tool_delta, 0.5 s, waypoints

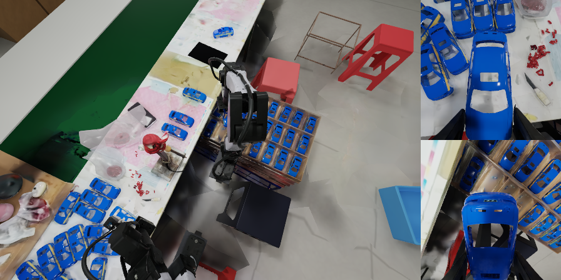R 81 721 419, 0 100 -2, 99 0 15, 50. L -279 699 -72, -54 79 28, 52 5 85, 53. Camera 1026, 0 93 36, 100 0 0

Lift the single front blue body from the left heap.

R543438471501504448482 L505548443469494540479
